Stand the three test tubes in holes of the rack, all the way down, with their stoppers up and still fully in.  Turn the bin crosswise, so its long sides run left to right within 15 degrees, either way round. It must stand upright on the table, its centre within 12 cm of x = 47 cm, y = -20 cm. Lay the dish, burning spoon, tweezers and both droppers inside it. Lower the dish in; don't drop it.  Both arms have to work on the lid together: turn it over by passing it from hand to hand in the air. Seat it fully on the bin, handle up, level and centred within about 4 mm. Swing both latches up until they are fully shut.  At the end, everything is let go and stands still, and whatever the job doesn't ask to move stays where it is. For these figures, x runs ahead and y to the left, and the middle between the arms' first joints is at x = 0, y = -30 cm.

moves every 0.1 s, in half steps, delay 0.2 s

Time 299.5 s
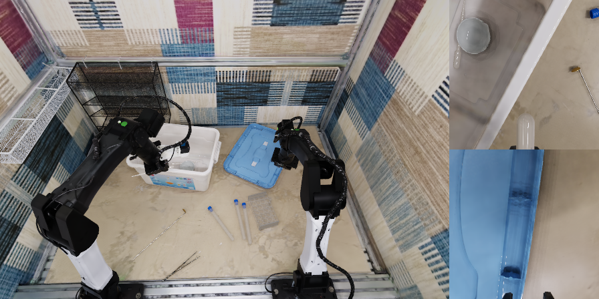C551 R557712399510599514594495467021 L447669365518596522528516405009

L505522631530562495492
L509538617522554494492
L512578580505542496492
L513608552490532498492
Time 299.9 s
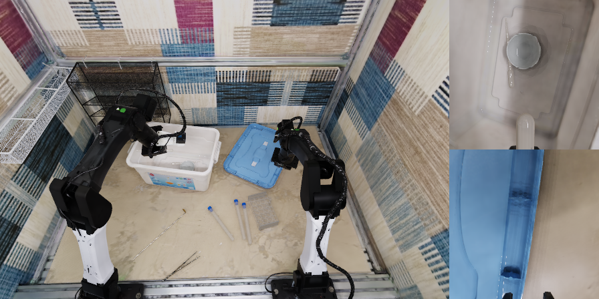C551 R557712399510599514594495467021 L442671386523593530500530405009

L514632525476520500492
L512646514469512501492
L509652508463508500492
L507652505463504500492
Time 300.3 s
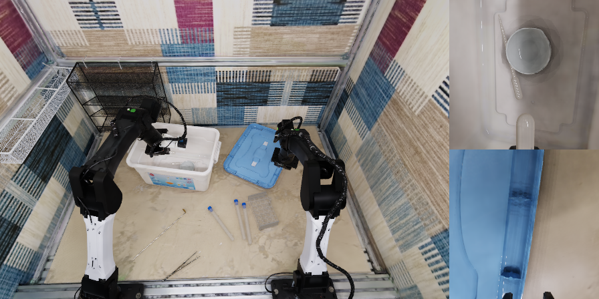C551 R557712399510599514594495467021 L441687393523595520486524404009

L507632502469502501492
L508616493473500500492
L511586491482500497492
L515564492489500496492
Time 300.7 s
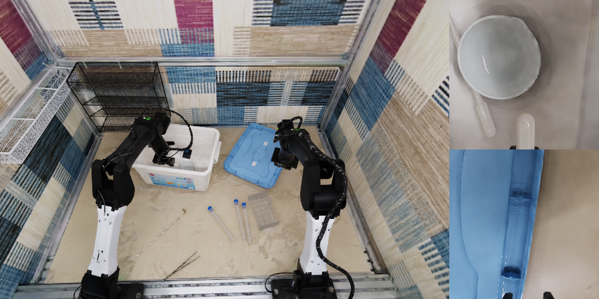C551 R557712399510599514594495467021 L441709395520598503484507402009

L516546497493500495492
L515544492493500495492
L514542488492500497492
L512540487490500495492
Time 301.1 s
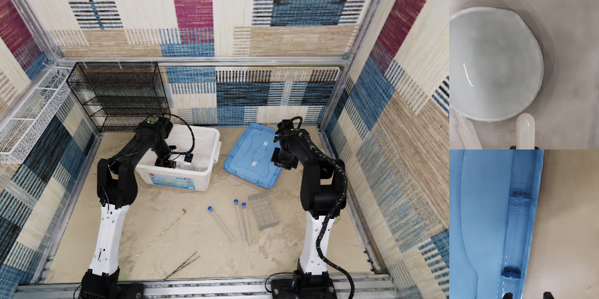C551 R557712399510599514594495467021 L441715395519598501484504401009

L511534488490500495514
L511534488490500495511
L512532487490500495508
L512532487490500495500
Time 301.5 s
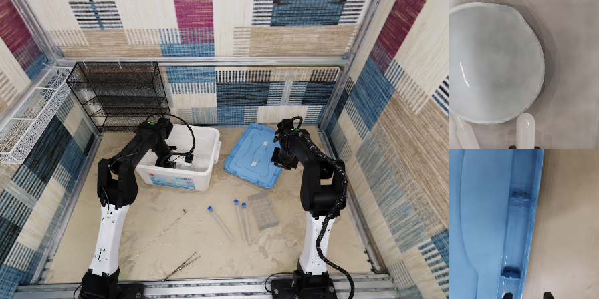C551 R557712399510599514594495467021 L441716395519598501484504401015

L512532487490500495500
L514532485490500495500
L514532485490500495500
L512530487490500495500
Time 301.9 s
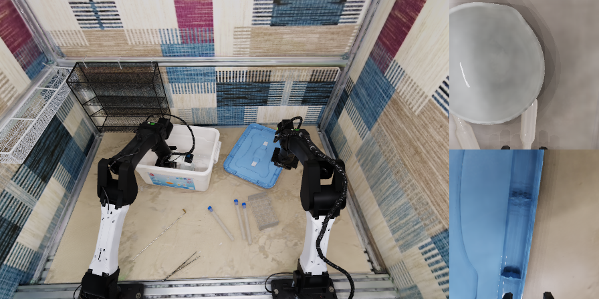C551 R557712399510599514594495467021 L441716395519598501484504401019

L511526488493500495500
L512522489493500495500
L511520491493500495500
L511516491493500495500
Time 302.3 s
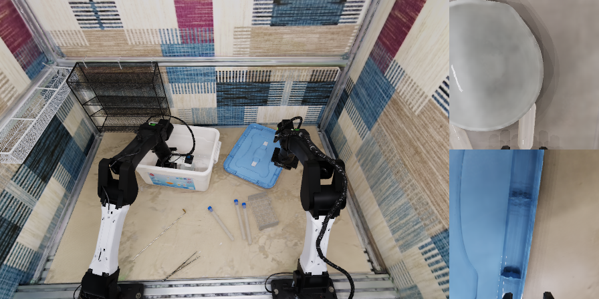C551 R557712399510599514594495467021 L441718395519598500484503401019

L511516491493500495500
L511516491493500495500
L511516491493500495500
L511516491493500495500
L509512492496500495500
L509506495
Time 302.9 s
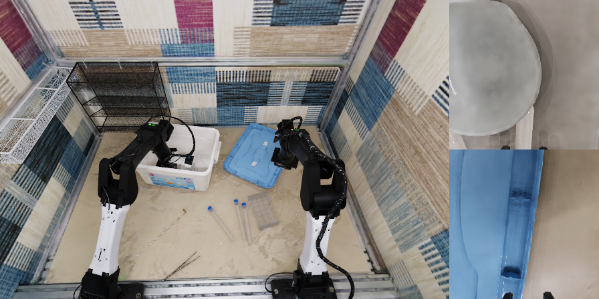C551 R557712399510599514594495467021 L441719394519598499484502401019

L507502496
L506502498
L505502496
L505502496
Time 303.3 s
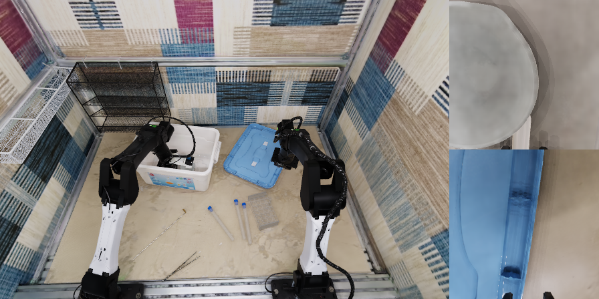C551 R557712399510599514594495467021 L441720394520598498484501401019

L505502496
L504498499
L504498499
L504498499
L504498499
L504498499
L503498497
L503498497
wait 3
L502482499
L502464499
L500428500
